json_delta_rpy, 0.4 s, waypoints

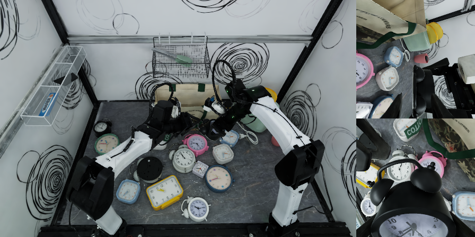R 363 -94 226, 7 47 -88, 80 -55 -23, 85. L 377 -5 250, 43 -81 -39, -8 -47 88, 41. Camera -126 74 886, 64 -1 -77, -1 -100 0

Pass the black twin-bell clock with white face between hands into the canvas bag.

{"right": {"position": {"x": 0.1, "y": -0.4, "z": -0.1}, "rotation": {"roll": -0.2, "pitch": 0.2, "yaw": 0.3}, "grip": 0.76}, "left": {"position": {"x": 7.2, "y": -11.8, "z": -1.6}, "rotation": {"roll": 0.0, "pitch": -0.2, "yaw": 0.0}, "grip": 0.43}}
